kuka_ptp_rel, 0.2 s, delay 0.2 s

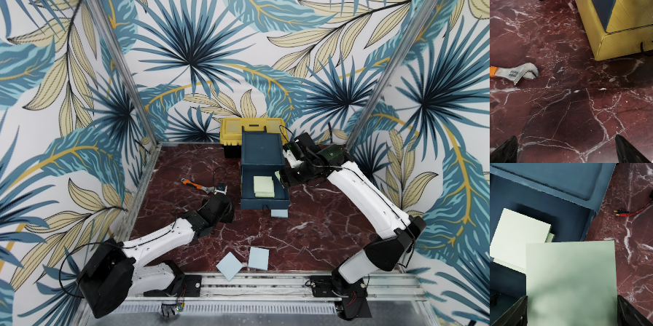R joints 34 90 101 -76 7 12, 306 -124 261, 39 14 -91, 34 -94 0, 74. L joints -41 67 35 -15 -22 -20, 275 142 106, 71 -14 -69, -23 -97 -3, 83. Camera -131 63 877, 64 -2 -77, 0 -100 2

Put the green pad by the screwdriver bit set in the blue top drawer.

R: PTP_REL {A1 3.35, A2 5.03, A3 2.12, A4 1.70, A5 1.29, A6 4.71}
R: GRIP(55.7)
L: PTP_REL {A1 0.16, A2 -0.20, A3 0.39, A4 -0.47, A5 0.19, A6 0.05}
L: GRIP(82.0)
